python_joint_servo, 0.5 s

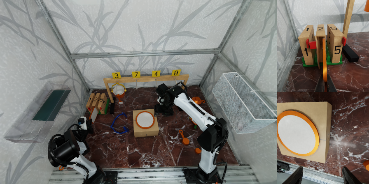R joints 30 112 111 -83 -12 27, 321 -82 181, -3 23 -97, 6 -97 -23, 63. L joints 39 104 18 73 44 10, 349 431 89, 98 -12 -15, -12 -99 0, 5. Camera -54 50 869, 65 1 -76, -2 -100 -3
right.servo_j([0.520, 1.955, 1.942, -1.450, -0.209, 0.477])
right.gripper.move(0.063)
left.servo_j([0.688, 1.817, 0.320, 1.275, 0.776, 0.168])
left.gripper.move(0.005)

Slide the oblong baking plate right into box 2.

right.gripper.move(0.064)
left.servo_j([0.640, 1.858, 0.372, 1.274, 0.710, 0.149])
left.gripper.move(0.000)
